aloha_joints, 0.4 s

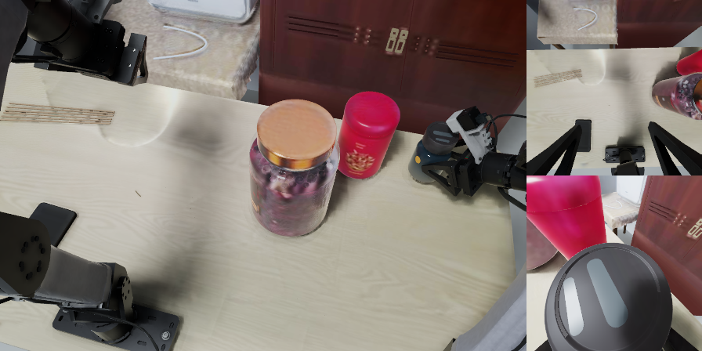R joints -18 115 72 -27 -56 -68, 432 -237 70, 43 74 -52, 86 -51 -1, 63. L joints 13 75 98 -84 7 12, 269 296 310, 48 0 -88, 0 -100 0, 92. Camera -125 -28 700, 56 14 -82, 25 -97 0
[0.232, 1.317, 1.715, -1.472, 0.120, 0.208, 1.00, -0.309, 2.012, 1.254, -0.477, -0.971, -1.180, 0.69]

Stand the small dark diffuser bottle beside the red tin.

[0.232, 1.317, 1.715, -1.472, 0.120, 0.208, 1.00, -0.306, 2.051, 1.214, -0.395, -0.963, -1.181, 0.56]
